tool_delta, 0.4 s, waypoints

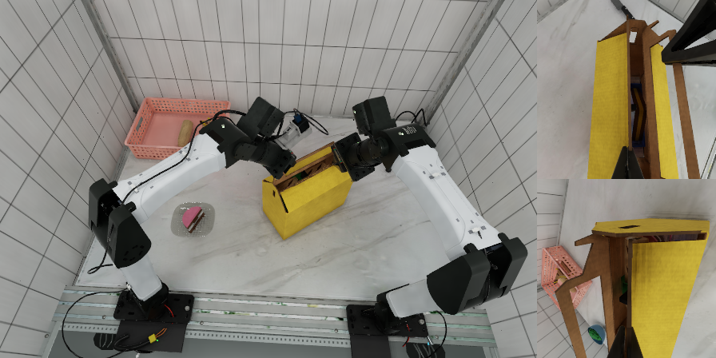R 181 610 467, -28 85 45, 45 53 -72, 2. L 65 604 457, 62 74 27, 53 -14 -84, 2. Camera 856, 1 83 56, 100 -1 0

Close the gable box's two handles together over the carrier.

R500501525484501501498 L487507512498500499498
